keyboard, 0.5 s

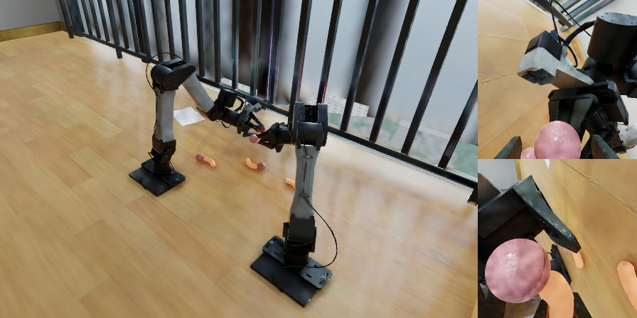R 85 674 1080, -88 31 35, 28 95 -14, 20. L 93 655 1118, 90 22 -38, -1 -85 -52, 61. Camera 788, 1 58 81, 100 -1 0

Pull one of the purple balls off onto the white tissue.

R> x20 L> d1 w1 x41
